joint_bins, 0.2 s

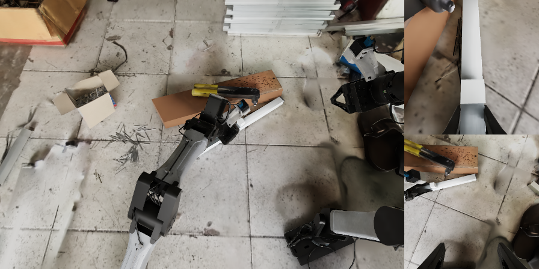R joints -29 81 102 -86 -14 -26, 271 -403 309, 47 1 -88, 0 -100 -2, 64. L joints -45 152 129 -29 22 23, 410 -202 23, 14 -67 -73, -97 -23 3, 24. Camera 70 47 814, 41 -15 -90, -35 -94 0

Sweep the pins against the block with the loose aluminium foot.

128 128 128 128 128 128 172 130 119 112 136 126 124 0
